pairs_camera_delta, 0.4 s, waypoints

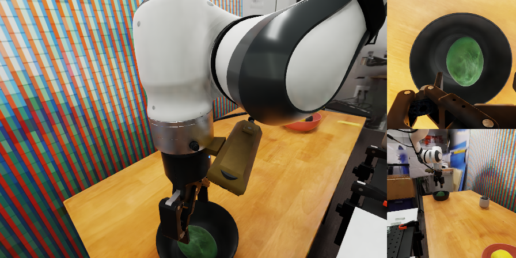R 2 168 350, 9 90 42, -41 42 -81, 88. Camera 424, -8 -90 -44

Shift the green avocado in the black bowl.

position x=+3 y=+68 z=+43 rotation rx=+1.0 ry=-3.2 rz=-1.2
